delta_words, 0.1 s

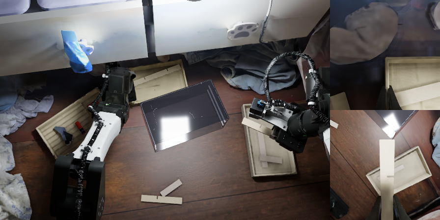R 275 762 200, -23 97 10, 44 1 90, 17. L -152 940 412, -13 72 68, 98 1 18, 3. Camera 967, 0 95 32, 100 0 0

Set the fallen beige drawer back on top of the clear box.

R right 0 tipaway 0 close 6 L left 9 up 33 tipaway 0 close 3
